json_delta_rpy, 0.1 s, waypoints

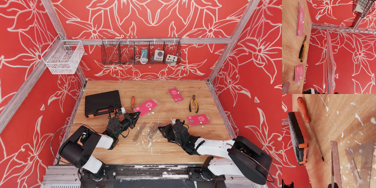R 241 -60 75, 62 61 -49, -35 -34 -87, 1. L 301 78 155, 67 -74 -2, 8 4 100, 9. Camera -133 58 875, 64 0 -77, 0 -100 -1

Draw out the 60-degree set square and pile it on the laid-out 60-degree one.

{"right": {"position": {"x": 4.4, "y": 8.1, "z": -13.3}, "rotation": {"roll": 0.6, "pitch": -0.2, "yaw": -2.6}, "grip": 0.00}, "left": {"position": {"x": -0.6, "y": -1.0, "z": 0.5}, "rotation": {"roll": -0.3, "pitch": 0.4, "yaw": 0.0}, "grip": 0.05}}
